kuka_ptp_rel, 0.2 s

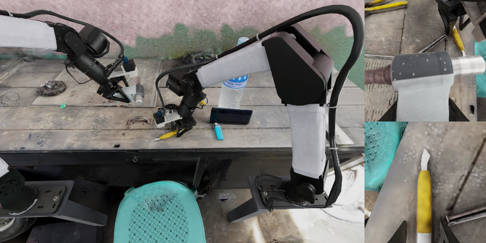R joints 47 123 84 -43 -21 -65, 241 -39 15, -19 34 -92, 91 41 -3, 38. L joints -25 105 80 -48 32 56, 324 141 132, 1 -58 -81, -100 -7 4, 52. Camera -109 -43 502, 63 -4 -77, -3 -100 2

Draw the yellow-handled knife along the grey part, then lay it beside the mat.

R: PTP_REL {A1 0.04, A2 0.09, A3 -0.10, A4 0.20, A5 0.00, A6 0.04}
R: GRIP(38.2)
L: PTP_REL {A1 -0.16, A2 0.03, A3 0.00, A4 0.47, A5 -0.01, A6 -0.57}
L: GRIP(11.1)
